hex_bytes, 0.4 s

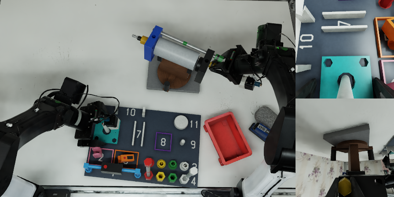R 217 867 425, -65 71 29, -42 -1 -91, 17. L -130 970 248, 60 80 -6, -11 1 -99, 89. Camera 990, 1 94 34, 100 -1 0

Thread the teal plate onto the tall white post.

800800800800800800FFF84D8016F57FE802802000
